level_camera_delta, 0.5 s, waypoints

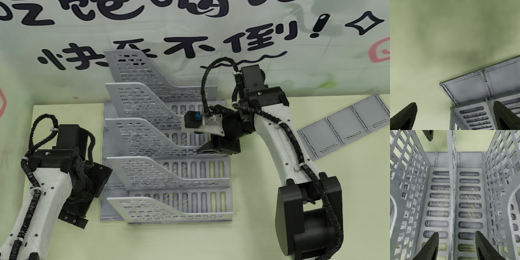R 13 941 341, -70 71 -7, -8 3 100, 46. L -235 981 210, 7 100 -5, 37 2 93, 93. Camera 1050, 0 93 36, 100 0 0

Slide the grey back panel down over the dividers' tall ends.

R500500500500500500499 L523525508502451503501
